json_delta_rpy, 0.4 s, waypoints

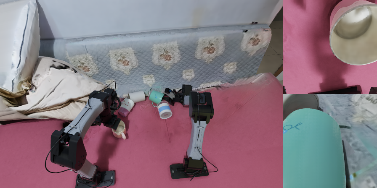R 497 -196 38, 50 77 -39, 87 -44 24, 29. L 242 170 172, -11 9 -99, -38 -92 -4, 92. Camera -103 -8 952, 57 -3 -82, -9 -100 -3

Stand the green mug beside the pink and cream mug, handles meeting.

{"right": {"position": {"x": 12.8, "y": -4.7, "z": 7.2}, "rotation": {"roll": -0.3, "pitch": -1.1, "yaw": -1.0}}, "left": {"position": {"x": -25.6, "y": 9.4, "z": 5.5}, "rotation": {"roll": -3.0, "pitch": -3.1, "yaw": -3.6}, "grip": 1.00}}
